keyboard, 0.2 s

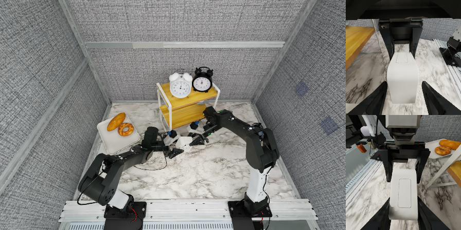R 92 729 421, -82 49 -30, -29 10 95, 43. L 37 743 401, 92 33 20, 25 -10 -96, 71. Camera 880, 0 77 64, 100 0 0

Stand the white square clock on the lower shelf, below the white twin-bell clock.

R> x43 L> f1 x5
